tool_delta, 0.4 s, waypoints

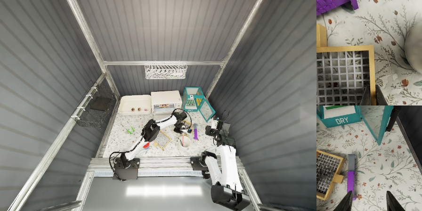R 412 706 330, 17 74 65, 97 -1 -25, 49. L 211 856 361, 36 91 -22, -53 0 -85, 6. Camera 882, -1 77 63, 100 1 0

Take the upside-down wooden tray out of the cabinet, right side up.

R500500501500499501501 L498502503499500500494
